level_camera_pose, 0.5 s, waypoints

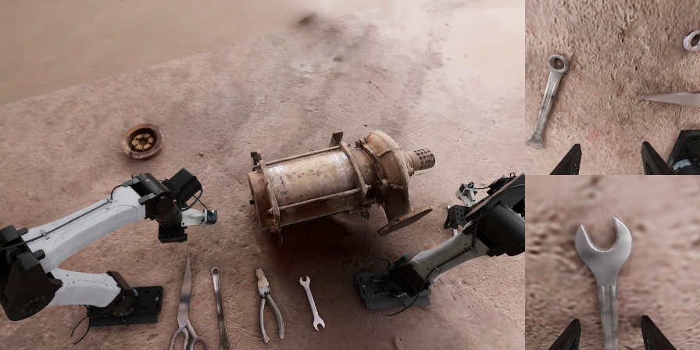R 608 851 299, 0 100 0, 97 0 -23, 55. L -243 763 263, -2 100 2, 11 2 -99, 56. Camera 864, -1 86 50, 100 1 0
R652713325500600500597500477055 L439691316498600502511502401056

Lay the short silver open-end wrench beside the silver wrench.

R652713325500600500597500477057 L432691340499600500466499406057
